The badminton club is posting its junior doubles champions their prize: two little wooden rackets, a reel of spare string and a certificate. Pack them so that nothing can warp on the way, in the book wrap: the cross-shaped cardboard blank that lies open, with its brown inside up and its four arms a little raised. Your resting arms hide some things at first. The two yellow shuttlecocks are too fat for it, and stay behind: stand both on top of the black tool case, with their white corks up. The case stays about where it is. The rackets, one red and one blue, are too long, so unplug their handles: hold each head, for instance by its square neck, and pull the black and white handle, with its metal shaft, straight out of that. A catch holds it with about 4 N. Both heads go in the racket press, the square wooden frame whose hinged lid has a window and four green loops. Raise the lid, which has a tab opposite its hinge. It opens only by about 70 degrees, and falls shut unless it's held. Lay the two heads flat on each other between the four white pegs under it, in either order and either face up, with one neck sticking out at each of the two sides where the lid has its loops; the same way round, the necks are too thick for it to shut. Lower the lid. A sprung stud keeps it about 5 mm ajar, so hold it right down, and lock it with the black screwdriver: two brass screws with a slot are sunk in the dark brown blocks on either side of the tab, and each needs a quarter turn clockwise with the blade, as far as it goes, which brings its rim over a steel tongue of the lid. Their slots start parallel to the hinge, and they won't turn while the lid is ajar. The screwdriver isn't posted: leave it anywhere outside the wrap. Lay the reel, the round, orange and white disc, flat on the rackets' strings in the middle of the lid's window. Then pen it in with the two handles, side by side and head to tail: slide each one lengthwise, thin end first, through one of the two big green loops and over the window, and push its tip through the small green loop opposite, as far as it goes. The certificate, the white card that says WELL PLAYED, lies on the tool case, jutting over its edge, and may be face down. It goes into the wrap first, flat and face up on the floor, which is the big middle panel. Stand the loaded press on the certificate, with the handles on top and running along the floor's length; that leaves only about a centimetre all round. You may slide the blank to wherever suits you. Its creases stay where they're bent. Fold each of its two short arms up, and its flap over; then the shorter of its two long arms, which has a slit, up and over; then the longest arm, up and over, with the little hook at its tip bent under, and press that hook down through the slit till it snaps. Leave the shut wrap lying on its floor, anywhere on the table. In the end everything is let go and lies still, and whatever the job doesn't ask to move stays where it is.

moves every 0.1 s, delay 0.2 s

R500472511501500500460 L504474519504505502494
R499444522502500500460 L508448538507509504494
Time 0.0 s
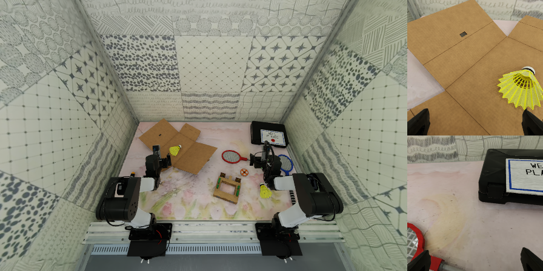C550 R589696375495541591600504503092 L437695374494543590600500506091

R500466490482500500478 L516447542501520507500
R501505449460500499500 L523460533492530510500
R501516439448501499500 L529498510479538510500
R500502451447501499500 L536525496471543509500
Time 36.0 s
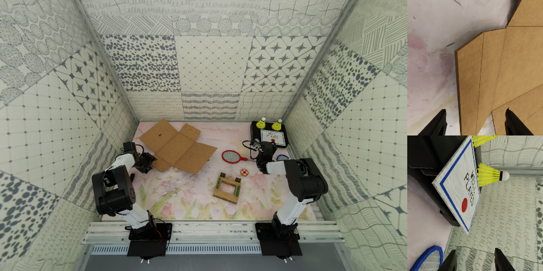C550 R613686387562527574517404521039 L427702362532585542548447570039

R513526516508479495500 L499497502501500500481
R515523523508479495500 L499497502501500500494
R510511529509480496500 L500498500500500500495
R503496535510484497500 L500498500500500500495
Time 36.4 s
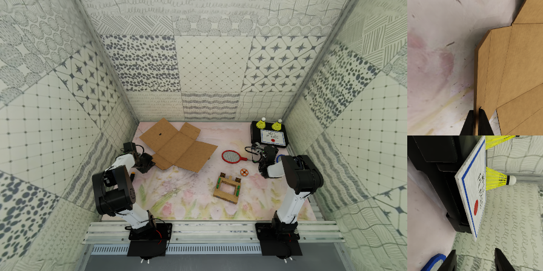C550 R619697388554525580511403522039 L427703362532585542548447570005

R503489538510489498500 L500498500500500500495
R503492532507492499500 L500498500
R504498522503495500500 L500498500
R504504512500497500500 L500498500
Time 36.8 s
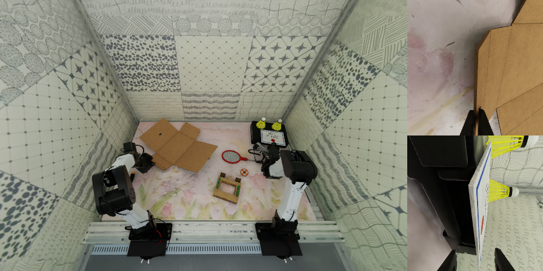C550 R620696397545516588507401514039 L427703362532585542548447570005

R503506508
R502507506 L500498500
R502507505
R502507505
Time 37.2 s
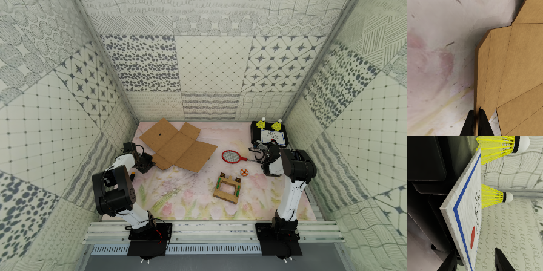C550 R620695399544515588506401513039 L427703362532585542548447570005

R502507505
R502507504
R502505502
R501503501
hold
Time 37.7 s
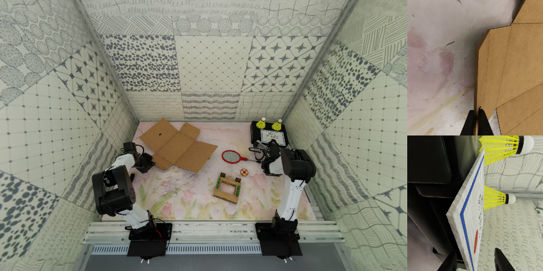C550 R621696400543515589506401514039 L427702362532585542548447570005

hold
hold
R500500500500500500462 L504499500501497500496
R500500500500500500462 L508499499501495500496
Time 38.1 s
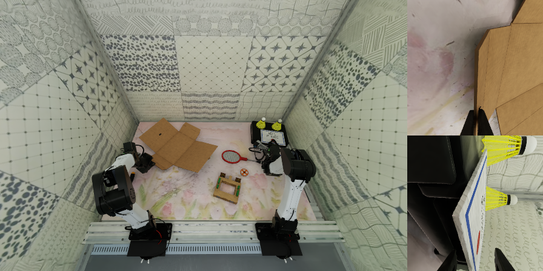C550 R621696400543516589507401515039 L427702362532585542548447570005

R500500500500500500485 L517500497501489500496
R500510496496500501500 L525503496500485500496
R500510496496500501500 L528504496500481500496
R500510496496500501500 L528503498501478500496
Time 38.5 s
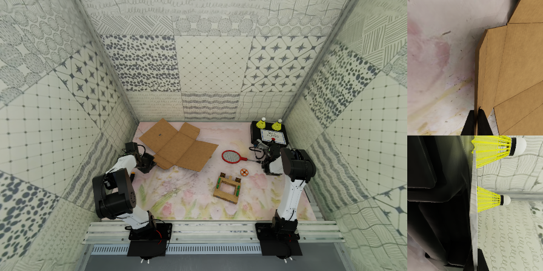C550 R621694401543512589506401511003 L432701360530585544544447573004

R500510496496500501499 L525504498501476500497
R500510496496500501499 L523504499501475500497
R500509496497500501499 L515505500501477500497
R500508497497500501499 L509505501501480501497
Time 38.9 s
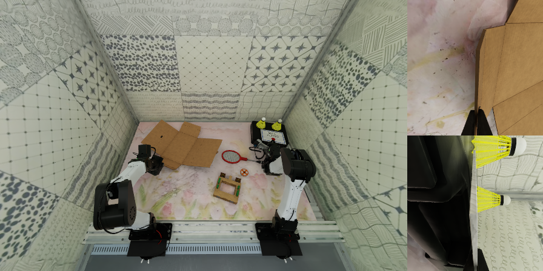C550 R621694401543512589505401511003 L444701358523585548532447579004

R500508497 L500506501500485501497
R500507497 L496505501500489501497
R500507497 L493506500500492501497
R500507497 L494506499500495501497
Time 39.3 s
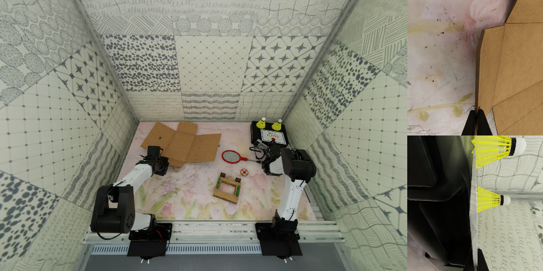C550 R621694401542512590506401511003 L448701359516585550522447582003

R500507498 L495506499500496501497
R500507498 L496506498500497501497
R499507498 L497506498
R499506498 L497505498
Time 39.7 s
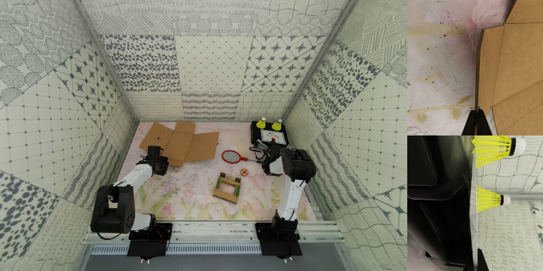C550 R621694401542512590506401511003 L447701359515584552519446582003

R499506499 L497504498
R499506499 L498504498
R499507499 L498503498
R499506499 L499503498
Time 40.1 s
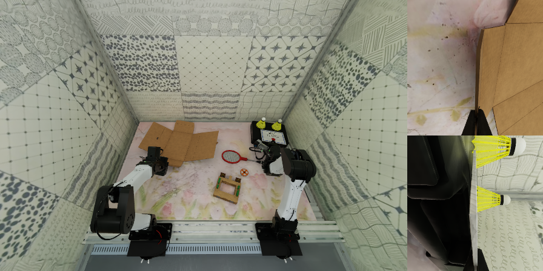C550 R621694401542512590506401511003 L447701359514584552518446582003

R499506499 L498503498
R499506499 L499503498
R499506499 L499502498
R499506499 L499502498
R499506499 L499502499
R499506499 L499502499
R499506499 L499502499
R499506499 L499502499
R499506499 L499502499
R499506499 L500502499
R499506499 L500502499
R499506499
R499506499
R499506499
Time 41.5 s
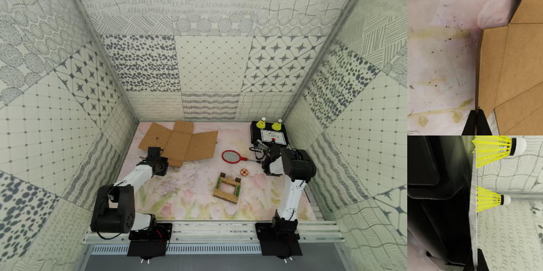C550 R621694400542512590506401511003 L447702359513585551518447583003

R499506499
R499506499
R499506499
R499506499498500501537 L501500500500500500527
R499506499498500501537 L501500500500500500527
R499494503502500500523 L502498501501501499519
R500475510510500498500 L505495504503501497500
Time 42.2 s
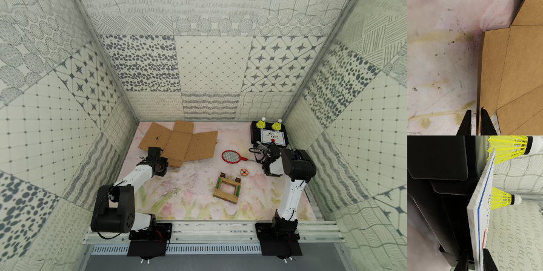C550 R621703397542524587508403523038 L445703358510586549519449584028

R501469512513500498500 L505494505503501497500
R501467512514499497500 L505494505503501497500
R500468510513499497500 L505494505503501497500
R499472506512500498500 L504494505503501498500
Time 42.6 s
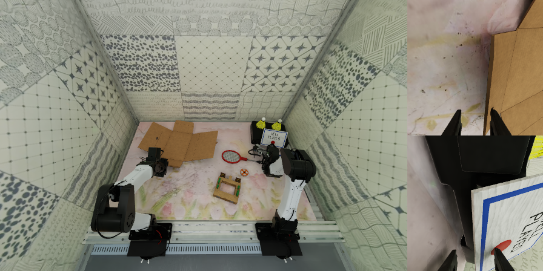C550 R621703398542526587509403525038 L445704357510587549519450585028

R494476494509500498500 L502489502503500498500
R489476483507500498500 L500484498
R490467470503497500500 L497472489
R489453465501495501500 L495463480
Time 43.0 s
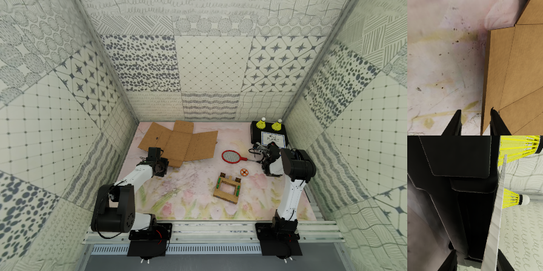C550 R620702397543523588508403522038 L446702358512585551519448583029

R494445472501493503500 L495456477
R496453479498491504500 L494454477
R499479487496493503500 L495465480496500501500
R499500490494495502500 L495476481495501501500
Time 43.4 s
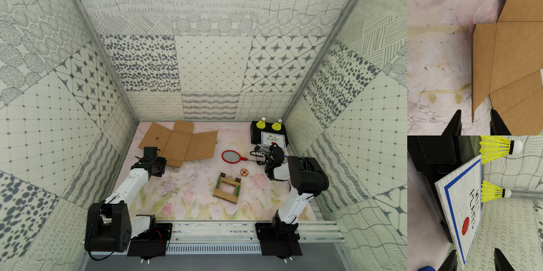C550 R618686388538522590508403521038 L446688354513582555518443580029

R496510494495496502500 L496490485494501501500
R497505495498498501500 L497496489495500501500
R499499496 L498497494
R499496497 L498495497
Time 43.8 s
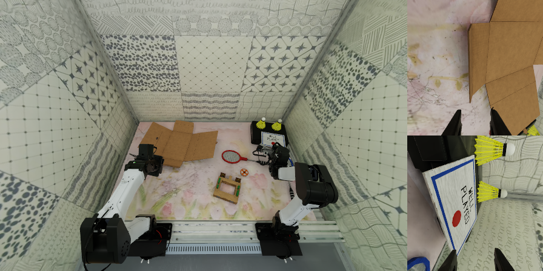C550 R618687386535529589510404528038 L445684350513584552518446582029

R500494498 L498494499
R500491500504499499500 L499493500
R501489501504500499500 L499494500
R500490501503500499500 L499497500
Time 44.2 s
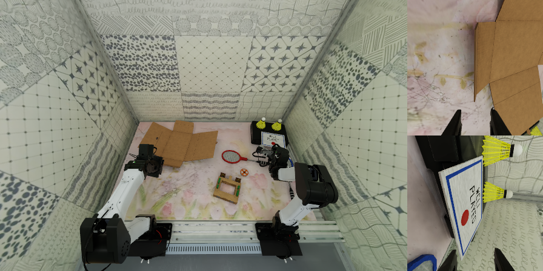C550 R618688385534531589510405529038 L445683349513585551518448583029

R500492501
R500495501
hold
hold
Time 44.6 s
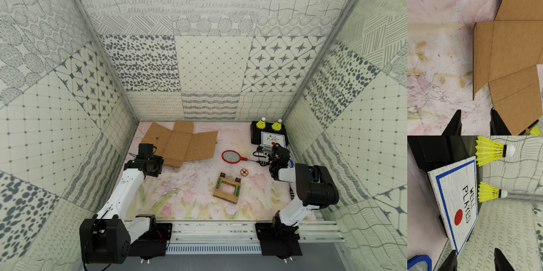C550 R618686385534528590510404526038 L445683349513585551519448583029

hold
R498504500502502499500
R495508500503504498500
R490519499506508497500
R487532498507511496500
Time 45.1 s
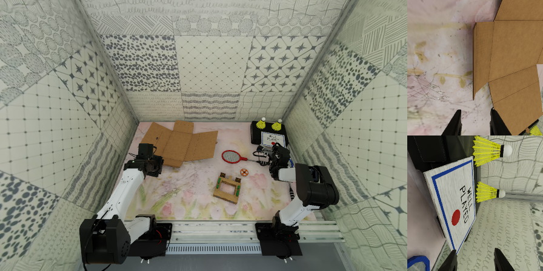C550 R618684385535525590509403523038 L445683349513585551519448583029

R493532503507512497500
R504519508508512498500
R514502516510510499500
R516494524509507499500
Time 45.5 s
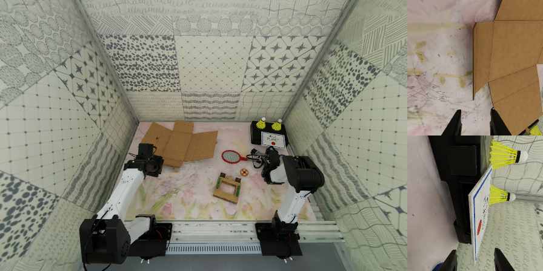C550 R613698386541523588506403523038 L445683349513585551519448583029

R513497521506504500500
R512503514502503501500
R508508506
R504511503
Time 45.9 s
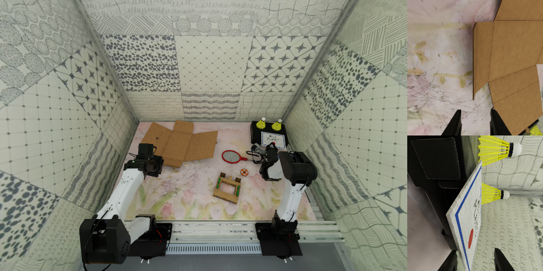C550 R616694393545514588506401513038 L445683349513585551519448583029

R502512502
R502512502
R502512502
R502512502
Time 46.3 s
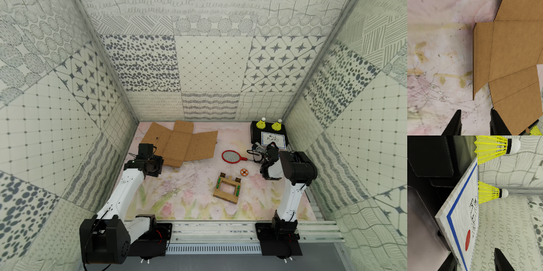C550 R617693393546514588506401512038 L445683349513585551519448583029

R501510501
R501506500
R501502500
hold
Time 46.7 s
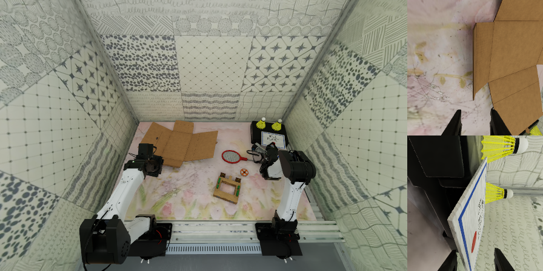C550 R617696393546516587507401514038 L445683349513585551519448583029

hold
R500502499
hold
hold
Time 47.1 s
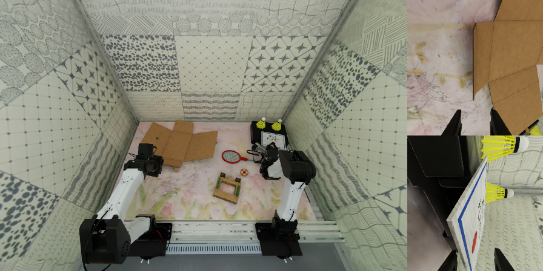C550 R617696393546516587508401514038 L445683349513585551519448583029

hold
R500501500500500499462
R500501500500500499462
R500500500500500499485
R499506498497500500500
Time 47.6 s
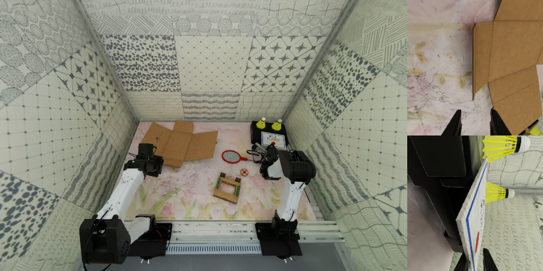C550 R617695394546513588507401511003 L445683349513585551519448583029

R499508498496500500500
R500508498496500500500
R499508498496500500499
R499508498496500500499
R499507498497500500499
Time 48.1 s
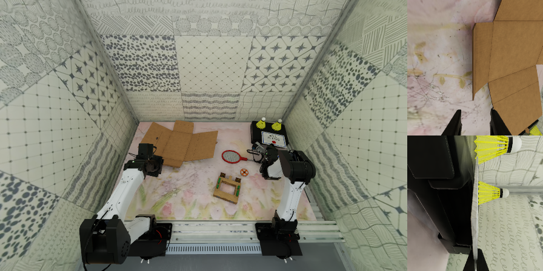C550 R617694394546513588507401511003 L445683349513585551519447583029

R499507498497500500499
R500506498
R500505498
R500505498
R500505498
R500505498
R500505498
R500500495
R500494491
R500480482
R500467476
R500451472
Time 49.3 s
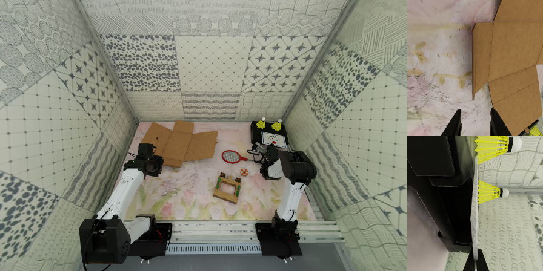C550 R617693392546515587507401513003 L445683349513585551519447583029

R501437472
R502422474507500500499
R502409476511500499499
R496388495517497499499
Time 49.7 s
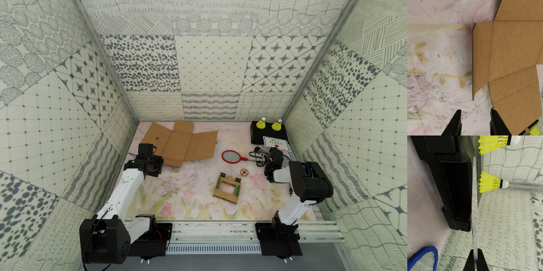C550 R617683380547524585507403524003 L445683349513585551519447583029

R489373512520494498499
R474390537517488497499
R460413550513482497499
R445445553507477496499
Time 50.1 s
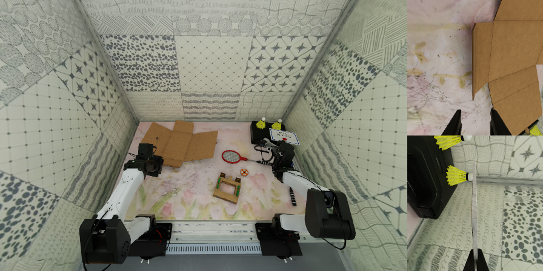C550 R616655381546517587507401515003 L445683349513585551519447583029

R439461556504475495499
R435459554505475495499
R433450552509475495499
R429445549512475496499
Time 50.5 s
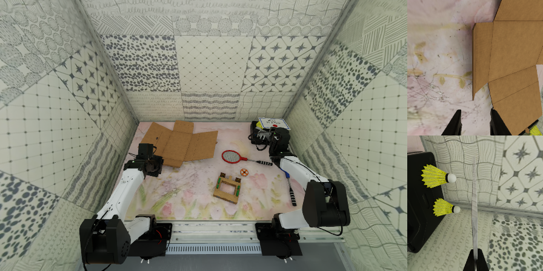C550 R600654397526526593502404526003 L445683349513585551519447583029

R427447546512475496499
R424452542511475497499
R423454539511475497499
R421456533512474498499
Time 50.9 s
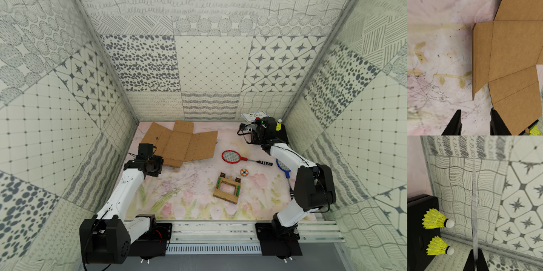C550 R578652411505531595492405531003 L445683349513585551519447583029

R420457530512474498499
R418459525512474499499
R416460522513474499499
R415462517513474500499
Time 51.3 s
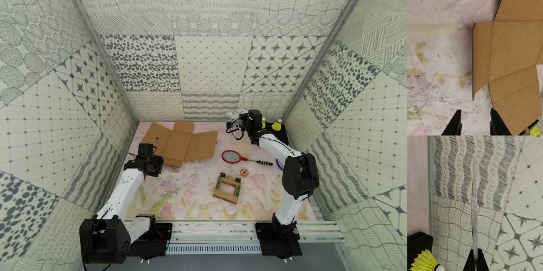C550 R555654420484536592482407533003 L445683349513585551519447583029

R414464513513474501499
R414466508512474501499
R414467504512474502499
R415469498512474502499
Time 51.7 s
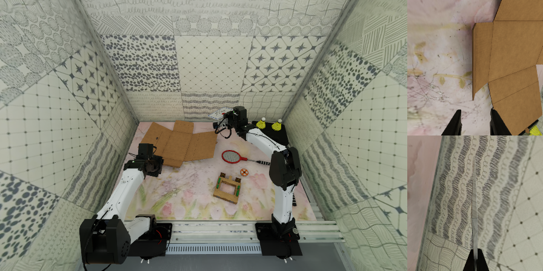C550 R530657424464540584472409531003 L445683349513585551519447583029

R415471494513474503499
R416474488512474504499
R417475484512474504499
R419478479512474505499
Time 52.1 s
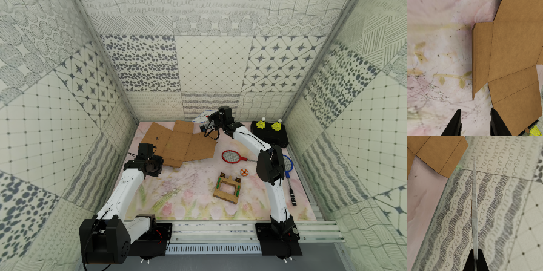C550 R505662422446544572464411527003 L445683349513585551519447583029

R420481475511474505499
R424503469507474504499
R428524465504475502499
R443531470504479502499
